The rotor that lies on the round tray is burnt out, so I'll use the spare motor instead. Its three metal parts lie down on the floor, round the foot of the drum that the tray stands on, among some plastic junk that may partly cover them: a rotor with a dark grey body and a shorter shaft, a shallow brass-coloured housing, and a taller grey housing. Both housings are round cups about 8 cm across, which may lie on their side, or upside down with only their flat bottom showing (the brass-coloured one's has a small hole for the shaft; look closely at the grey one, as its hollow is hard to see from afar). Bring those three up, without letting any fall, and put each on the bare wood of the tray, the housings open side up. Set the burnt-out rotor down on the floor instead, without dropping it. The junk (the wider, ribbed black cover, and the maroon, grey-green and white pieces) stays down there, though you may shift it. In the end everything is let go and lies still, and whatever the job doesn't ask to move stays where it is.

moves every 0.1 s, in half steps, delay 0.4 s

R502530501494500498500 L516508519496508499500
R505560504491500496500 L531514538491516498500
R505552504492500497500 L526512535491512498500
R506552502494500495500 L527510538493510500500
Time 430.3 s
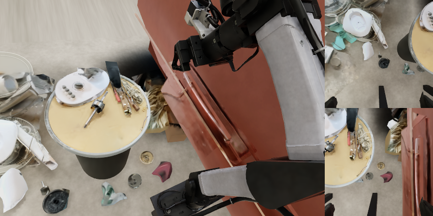C553 R537584343480589541590500543092 L416583284482589543591498542092

R508558506496500495500 L532504541494512501500
R510576503492500494500 L540504553494516501500
R510550500496500495500 L526498539497510500500
R512548501496500495500 L527498540496508502500
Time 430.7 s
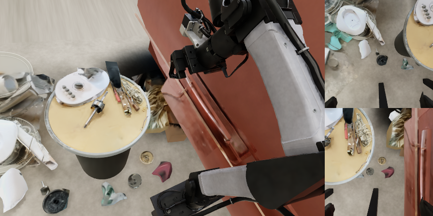C553 R537593343481592535590502543092 L420587289487591539594498535092

R512558504496500495500 L534496545496510502500
R514576501493500492500 L545502556495514504500
R512554501495498494500 L529502542496510502500
R512556501495498494500 L530502540496510502500
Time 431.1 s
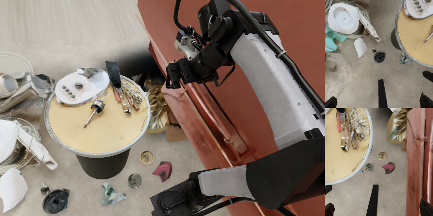C553 R538604344484594530591502542092 L426591296492593535597499526092

R512566507495498494500 L534500545498510503500
R514586501490500493500 L545504556498514503500
R513564500492500494500 L532502541499510502500
R513562500492500494500 L532502541498510503493
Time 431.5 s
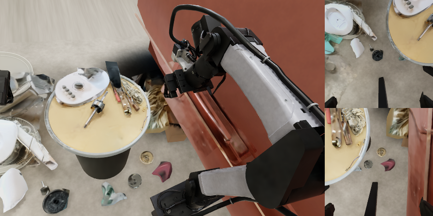C553 R539615344486596526591502542092 L433594303495595530599500517092

R512568504495500494500 L535502546498510503493
R514586501490498493500 L548508556498514503495
R514566495490498493500 L534508541499510502500
R512562497492498494500 L533508540499510502492
